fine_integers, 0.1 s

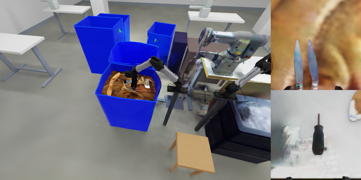R 313 -623 109, 64 0 -77, 0 -100 0, 59. L 26 701 -77, 0 6 -100, 99 12 1, 51. Camera -918 494 951, 65 13 -74, 19 -98 -1
31285,-62306,10938,-29488,-3,-10744,5860,2612,70104,-7674,-20552,-23253,-662,5116

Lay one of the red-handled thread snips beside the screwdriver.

31279,-62294,10936,-29475,8,-10722,5932,2132,68404,-11431,-20724,-23639,128,5218
